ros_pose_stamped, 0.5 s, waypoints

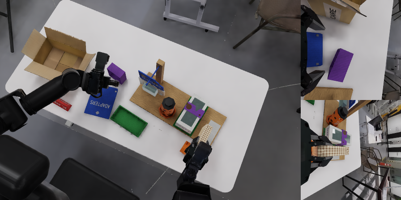R 461 -400 168, 82 3 -58, 2 -100 -2, 31. L 535 122 54, 41 11 -91, 24 -97 0, 106. Camera 188 -314 1340, 27 15 -95, 49 -87 0
right_pose: {position: {x: 0.4611, y: -0.3998, z: 0.1678}, orientation: {x: -0.888, y: -0.006, z: -0.460, w: 0.015}}
right_gripper: {position: 0.0306}
left_pose: {position: {x: 0.5350, y: 0.1224, z: 0.0542}, orientation: {x: -0.969, y: -0.120, z: -0.215, w: 0.028}}
left_gripper: {position: 0.1059}

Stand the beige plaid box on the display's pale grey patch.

right_pose: {position: {x: 0.5090, y: -0.4173, z: 0.1351}, orientation: {x: -0.879, y: 0.016, z: -0.476, w: -0.005}}
right_gripper: {position: 0.0207}
left_pose: {position: {x: 0.5344, y: 0.1227, z: 0.0538}, orientation: {x: -0.969, y: -0.120, z: -0.215, w: 0.028}}
left_gripper: {position: 0.1062}
